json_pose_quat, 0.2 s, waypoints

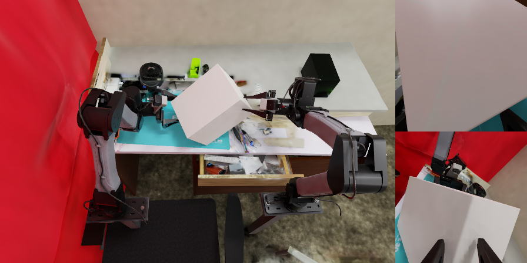R 295 -151 208, 23 96 -12, 79 -11 60, 38. L 357 89 99, 1 -100 -4, -96 0 -27, 92. Camera -191 45 861, 50 -3 -86, -4 -100 1
{"right": {"position": [0.295, -0.151, 0.208], "rotation": [0.221, -0.408, -0.629, -0.624], "gripper": 0.038}, "left": {"position": [0.357, 0.089, 0.099], "rotation": [0.417, 0.435, -0.573, 0.556], "gripper": 0.092}}

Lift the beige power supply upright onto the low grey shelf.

{"right": {"position": [0.296, -0.149, 0.209], "rotation": [0.218, -0.408, -0.636, -0.618], "gripper": 0.037}, "left": {"position": [0.359, 0.080, 0.112], "rotation": [0.431, 0.442, -0.563, 0.549], "gripper": 0.091}}
